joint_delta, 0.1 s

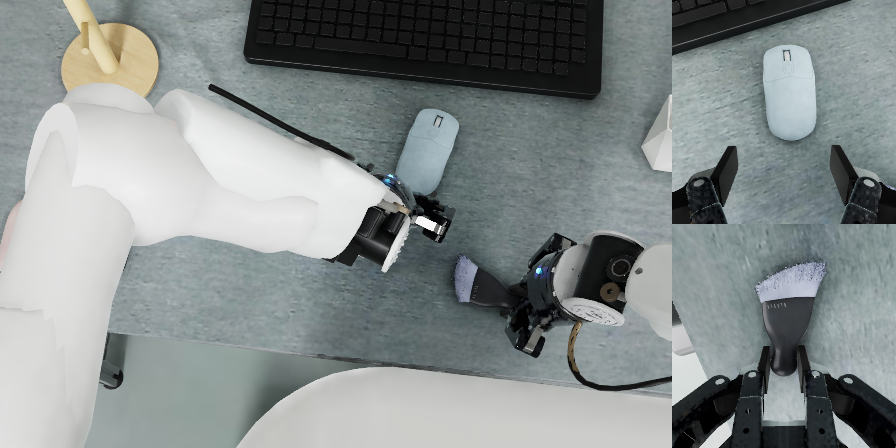R joints -56 -33 103 -93 35 -3 44, 309 -164 15, 7 20 -98, 95 -31 0, 27. L joints -78 -3 -127 -80 49 39 7, 424 -22 61, 51 -20 -84, -37 -93 0, 75. Camera 94 25 981, 29 2 -96, 8 -100 0

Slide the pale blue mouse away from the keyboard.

R500500500500500500500473 L511495510511489504491501
